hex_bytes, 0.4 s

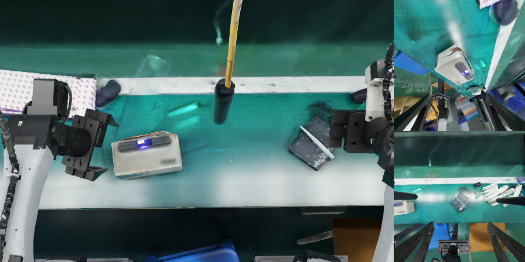R 285 744 217, 0 87 49, 100 0 -1, 93. L -187 906 208, 43 90 11, 26 -24 94, 93. Camera 1054, 0 97 26, 100 0 0

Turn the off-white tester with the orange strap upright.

8008008008008008000007F77E39597CF6C8568000
